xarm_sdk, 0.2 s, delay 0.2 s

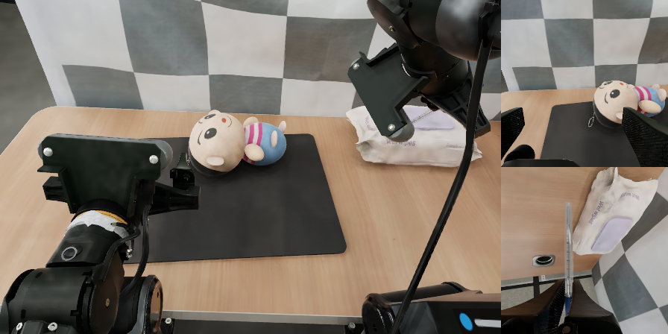R 260 -239 203, 41 -55 -73, 91 31 28, 7. L 177 160 153, 98 3 -21, 1 -100 -6, 100. Camera -156 11 467, 72 2 -69, 4 -100 1
right.set_servo_cartesian([260.1, -239.1, 203.2, 159.0, 38.9, 95.4])
right.set_gripper_position(60)
left.set_servo_cartesian([176.9, 160.4, 152.9, -163.5, -77.4, -15.3])
left.set_gripper_position(850)

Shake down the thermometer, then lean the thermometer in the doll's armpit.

right.set_servo_cartesian([283.9, -243.4, 141.5, 170.8, 37.3, 98.8])
right.set_gripper_position(0)
left.set_servo_cartesian([177.0, 160.4, 153.1, -163.6, -77.5, -15.2])
